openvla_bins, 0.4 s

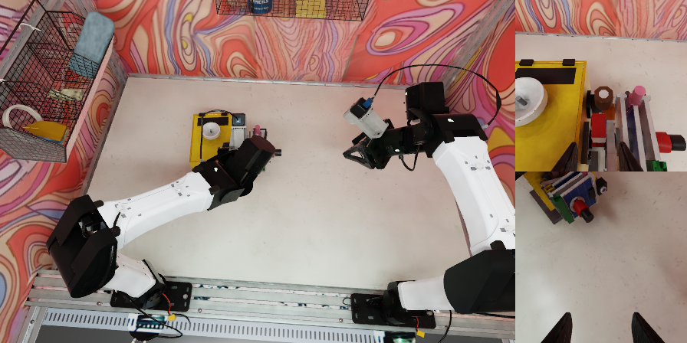R 227 -55 737, -57 6 82, 59 -66 46, 46. L -45 -70 800, -4 -52 86, 100 -3 2, 34. Camera 853, 0 -48 -88

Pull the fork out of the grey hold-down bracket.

150 144 108 127 153 157 130 128 128 128 129 127 127 95
